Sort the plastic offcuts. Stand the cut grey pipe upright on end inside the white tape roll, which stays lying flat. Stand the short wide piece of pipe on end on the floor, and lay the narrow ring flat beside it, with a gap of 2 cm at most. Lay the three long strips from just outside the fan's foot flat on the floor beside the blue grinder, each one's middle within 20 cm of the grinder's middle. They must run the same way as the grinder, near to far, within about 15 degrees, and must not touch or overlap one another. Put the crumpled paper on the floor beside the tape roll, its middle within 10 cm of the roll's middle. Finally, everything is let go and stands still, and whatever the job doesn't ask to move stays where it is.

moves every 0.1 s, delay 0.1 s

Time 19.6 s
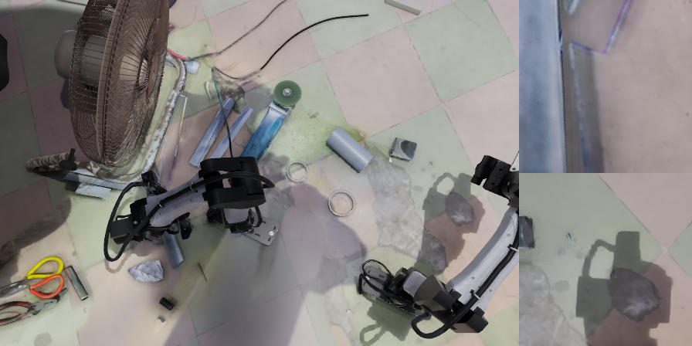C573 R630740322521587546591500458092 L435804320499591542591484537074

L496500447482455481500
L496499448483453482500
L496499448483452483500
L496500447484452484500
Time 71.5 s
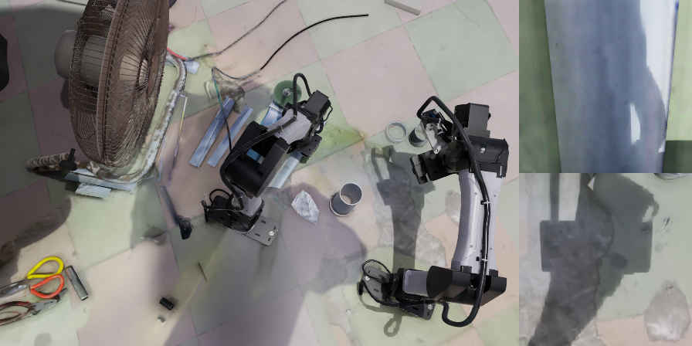C573 R601756335505597525594487532091 L529816367511599506582494443037

L504496513506498501500
L504496511505499501500
L504496510505499501500
L504496510505499501500
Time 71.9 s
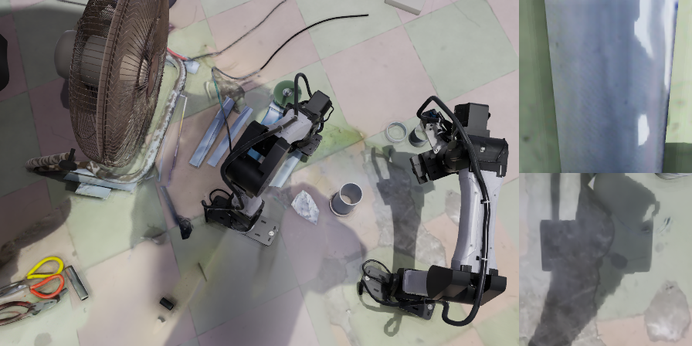C573 R601756335505597524594487532091 L529816368509599508583497445037

L504496510504499501500
L504496509504500501500
L504496508504500500500
L503495506
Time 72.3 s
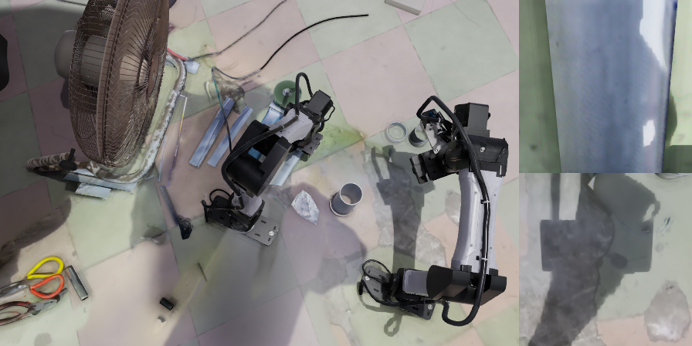C573 R601757335505597524594487532091 L529816369508599510584498445037

L503496504
L503496503
L503496502
L503496502
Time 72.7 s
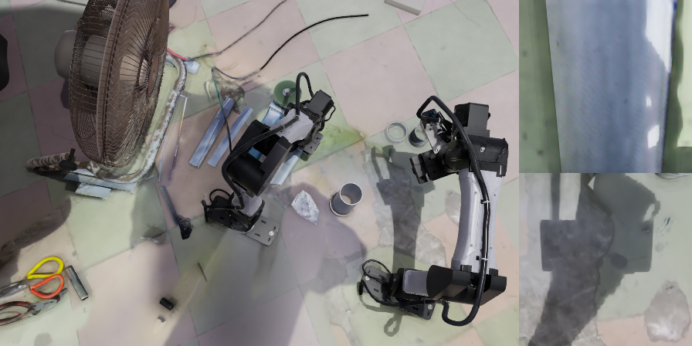C573 R601757335505597524594487532091 L529816370508599512584500445037

L502497501
L502497500
L501498500
L501498500
L501498500
L501498500
L501498500
L501498500
L501498500
L501498500
hold
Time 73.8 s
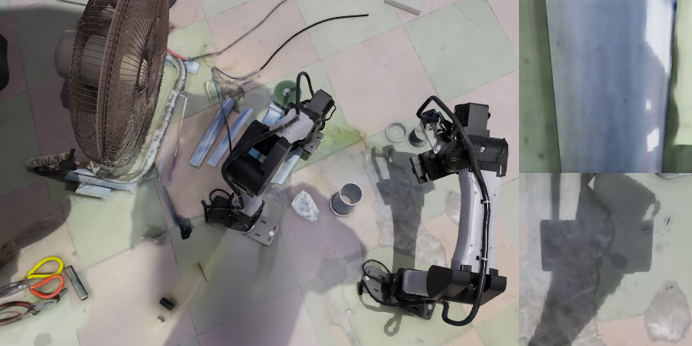C573 R601757335505597524594487532091 L529815371508599513584500445037

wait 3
L500501500
L500502500
L500504500
L500505500
L499505499499500500514
L498505498498500501514
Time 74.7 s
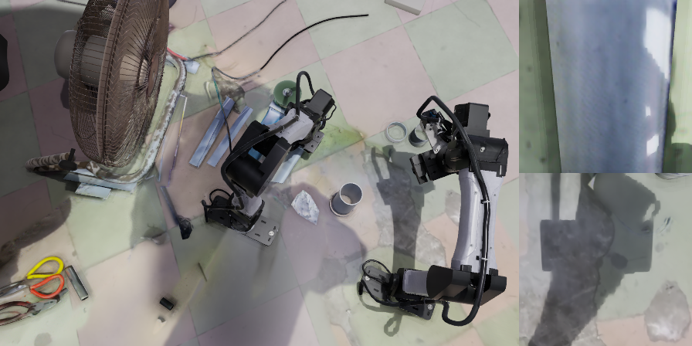C573 R601757335505597524594487532091 L530815371509599514584500445039

L498505497498500501508
L498505498
L498501498
L498497498
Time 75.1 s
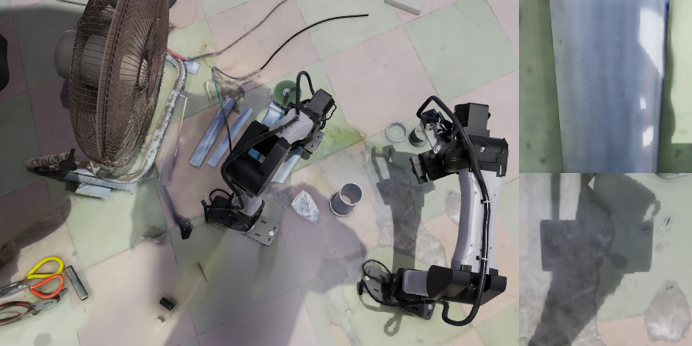C573 R601757335505597524594487532091 L530815371509599514584500445050

L499487495498498501500
L502478492499497500500
L506475476498490498500
L510475461497482496500
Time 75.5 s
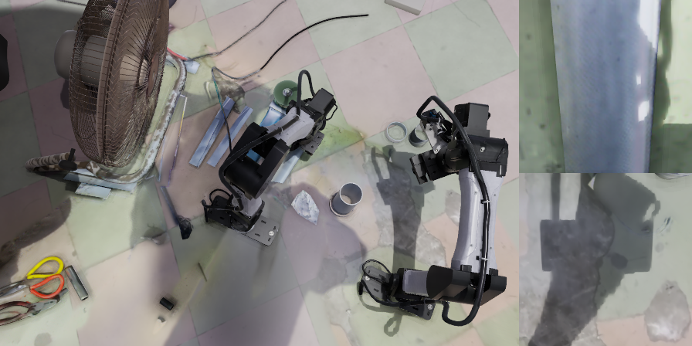C573 R601757335505597524594487532091 L529811368507599510584500446050

L505482442494473497494
L499491429491465498494
L485500421489458501488
L476504421488454503488
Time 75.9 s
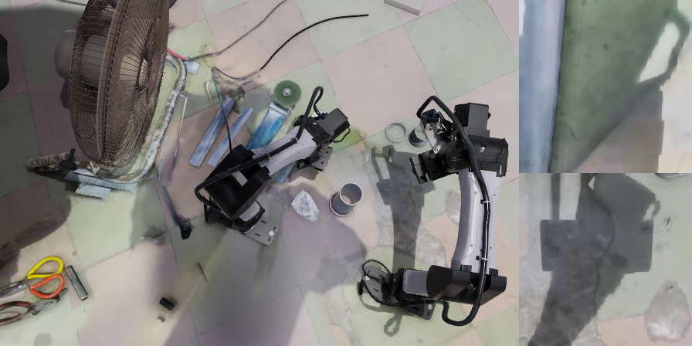C573 R601757335505597524594487532091 L533803353509599509591495459045

L467506428490451504488
L462508435492449505488
L464510452494456506488
L470511468495463506488
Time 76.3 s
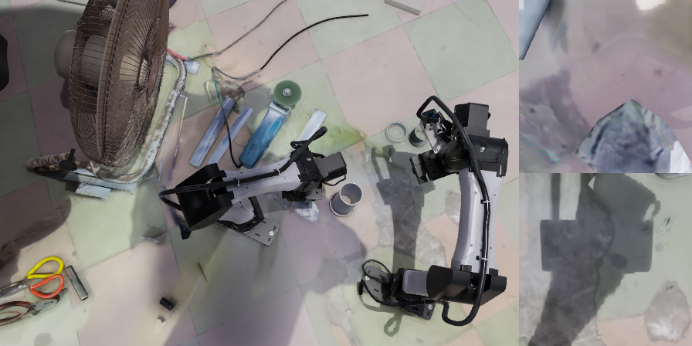C573 R601757335505597524594487532091 L524802326505600502600495501023

L479510484497474506489
L485509491498483505491
L489509495498491505493
L489509496498495505495
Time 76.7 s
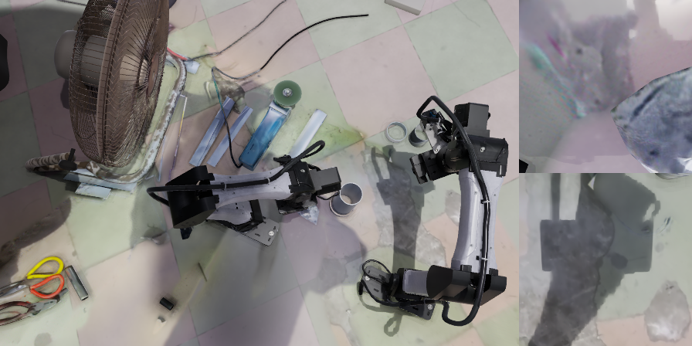C573 R601757335505597524594487532091 L521803320504600500597496525005

L489509497498497505500
L488509497499498505500
L491507497499499504500
L494504498
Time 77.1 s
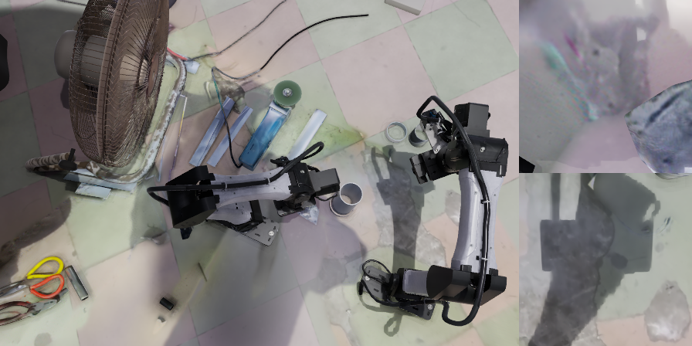C573 R601757335505597524594487532091 L519804320501600500596499528000

L497502499
L498501499
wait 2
L501504500
L501508500
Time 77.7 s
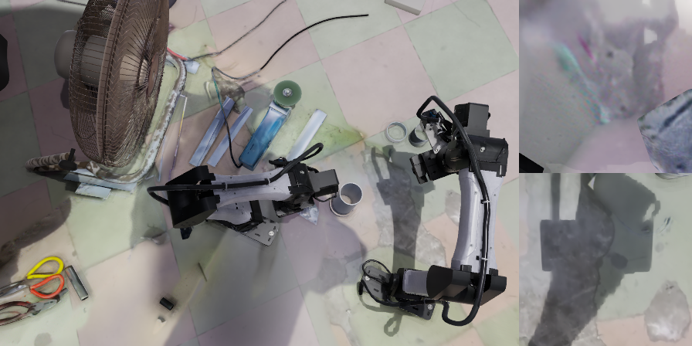C573 R601757335505597524594487532091 L518805320500600499596501528000

L502517499
L504524498
L502525498
L501523498
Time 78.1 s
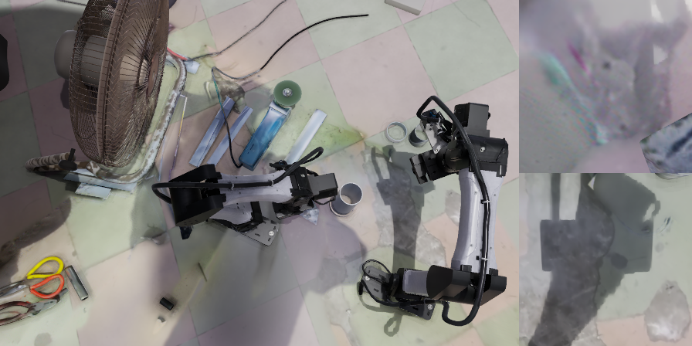C573 R601757335505597524594487532091 L518811319499600499596501527000

L501516499
L501509500
L502504501
L503501501
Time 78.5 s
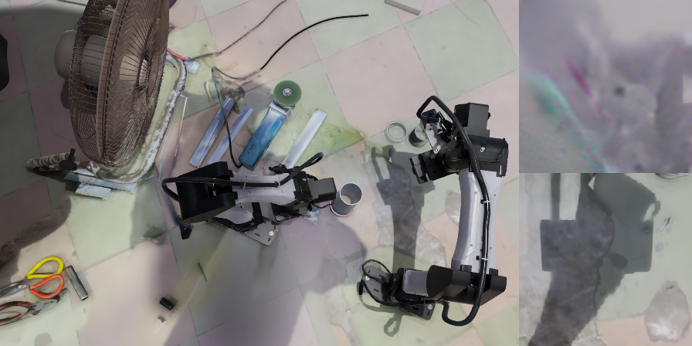C573 R601757335505597524594487532091 L517816318497600499596503528000

L504501501
L505501501
L509500502
L513500503
L517499504
L521499505501500497500
L523499505501500496500
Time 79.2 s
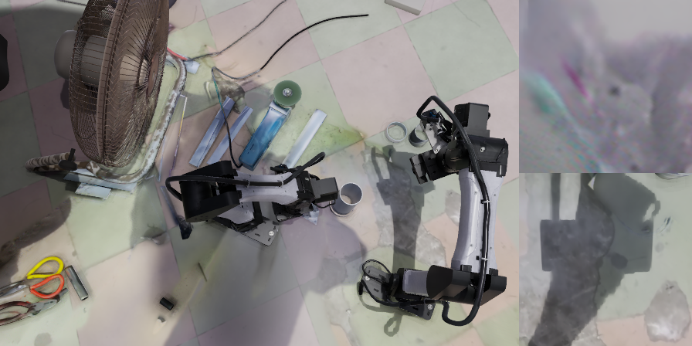C573 R601757335505597524594487532091 L518817319496600498596505528000

L523499506501500496500
L521499505501500496500
L518500504501500496500
L515499504501500496500
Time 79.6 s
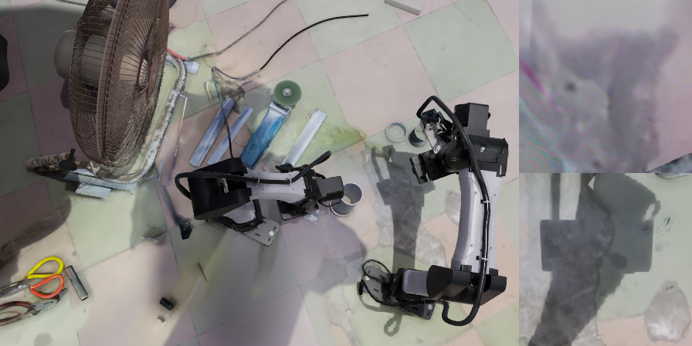C573 R601757335505597524594487532091 L521817319495600498596505528000

L513499503501500496500
L511498503501500496500
L510496503501500496500
L508487502501500496500
L506478502501500497500
